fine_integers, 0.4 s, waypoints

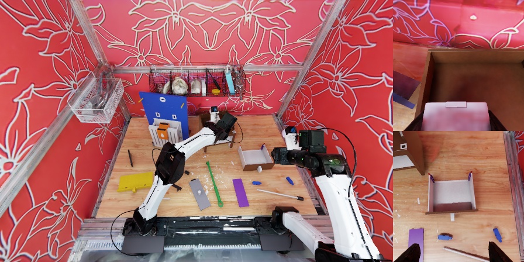R 229 -307 269, 64 2 -77, 2 -100 -1, 72. L 479 -24 202, 84 16 -51, 19 -98 0, 58. Camera -153 63 862, 66 0 -75, -1 -100 -1
22902,-30714,26870,-29426,-237,-10639,7199,47851,-2429,20179,-26392,-2501,-14980,5797

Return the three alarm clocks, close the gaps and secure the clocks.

22902,-30714,26869,-29430,-239,-10617,7192,48000,-2602,19542,-26581,-2552,-14838,1748
